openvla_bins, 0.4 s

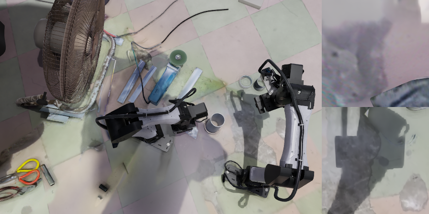R 411 -24 1052, 5 5 100, 94 -35 -3, 91. L 101 97 1257, 11 33 94, 96 -28 -1, 25. Camera 1258, 0 -29 -96

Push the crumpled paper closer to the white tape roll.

128 128 128 128 128 128 255 129 128 129 129 128 128 7
